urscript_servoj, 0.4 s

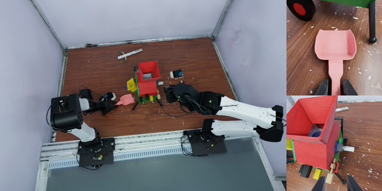R joints 64 51 48 -36 33 38, 197 -100 231, 77 35 -54, 28 -94 -21, 28. L joints 8 91 23 -7 55 70, 233 199 16, 27 -80 -54, -94 -33 1, 20. Camera -199 45 936, 46 -2 -89, -9 -100 -2
servoj([1.1234, 0.8853, 0.8375, -0.6255, 0.5673, 0.6660]) # right
rq_move(174) # right
servoj([0.1428, 1.5841, 0.4077, -0.1304, 0.9631, 1.2299]) # left
rq_move(197) # left

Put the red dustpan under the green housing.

rq_move(172) # right
servoj([0.0582, 1.6618, 0.4978, -0.2022, 1.0204, 1.3312]) # left
rq_move(255) # left
